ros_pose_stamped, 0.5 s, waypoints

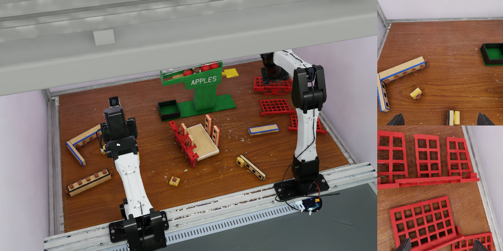R 448 -388 142, 27 -45 -85, -33 -87 36, 61. L 260 307 253, 86 -3 -51, -3 -100 2, 65. Camera -598 311 1164, 65 -19 -74, -27 -96 1
right_pose: {position: {x: 0.4476, y: -0.3880, z: 0.1417}, orientation: {x: 0.952, y: -0.136, z: 0.174, w: 0.213}}
right_gripper: {position: 0.0609}
left_pose: {position: {x: 0.2599, y: 0.3072, z: 0.2526}, orientation: {x: 0.868, y: -0.009, z: 0.497, w: 0.015}}
left_gripper: {position: 0.0653}

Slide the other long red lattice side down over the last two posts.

right_pose: {position: {x: 0.5047, y: -0.4327, z: 0.1038}, orientation: {x: 0.959, y: -0.129, z: 0.227, w: 0.109}}
right_gripper: {position: 0.0617}
left_pose: {position: {x: 0.2599, y: 0.3072, z: 0.2526}, orientation: {x: 0.868, y: -0.008, z: 0.497, w: 0.016}}
left_gripper: {position: 0.0662}
